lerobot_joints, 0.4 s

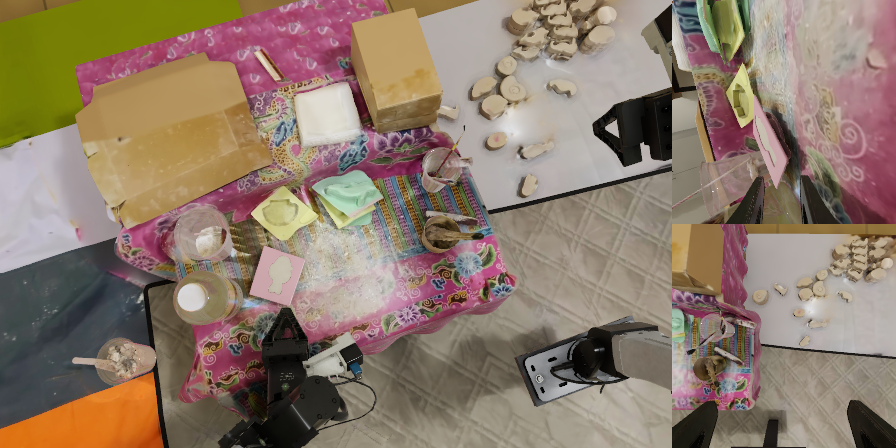R joints -12 78 99 -83 -6 -11, 283 -364 311, 47 0 -88, 0 -100 0, 92. L joints -66 87 11 36 -44 60, 217 118 37, 86 -22 -47, -45 12 -88, 27. Camera 144 60 843, 24 -8 -97, -32 -95 0
{"right_j1.pos": -12.1, "right_j2.pos": 78.0, "right_j3.pos": 98.8, "right_j4.pos": -83.1, "right_j5.pos": -5.9, "right_j6.pos": -10.7, "right_grip.pos": 100, "left_j1.pos": -65.9, "left_j2.pos": 87.5, "left_j3.pos": 11.2, "left_j4.pos": 35.8, "left_j5.pos": -44.3, "left_j6.pos": 60.0, "left_grip.pos": 29}

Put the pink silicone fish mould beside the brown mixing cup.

{"right_j1.pos": -12.1, "right_j2.pos": 78.0, "right_j3.pos": 98.8, "right_j4.pos": -83.1, "right_j5.pos": -5.9, "right_j6.pos": -10.7, "right_grip.pos": 100, "left_j1.pos": -65.1, "left_j2.pos": 91.9, "left_j3.pos": 10.6, "left_j4.pos": 41.3, "left_j5.pos": -43.7, "left_j6.pos": 60.5, "left_grip.pos": 29}
